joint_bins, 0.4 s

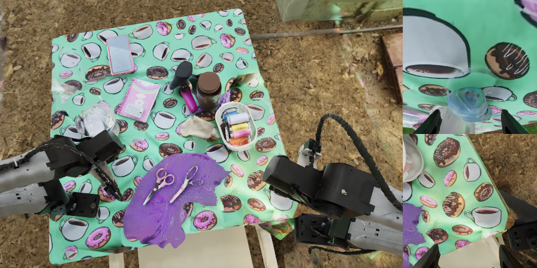R joints 69 67 59 -75 11 86, 100 -228 139, 23 3 -97, -28 -95 -9, 67. L joints -49 64 30 -49 -21 99, 154 311 30, 34 15 -93, -53 84 -6, 67. Camera -17 -24 810, 33 4 -94, 10 -99 -1

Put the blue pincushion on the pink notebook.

128 128 128 128 128 128 184 134 133 122 141 129 134 187
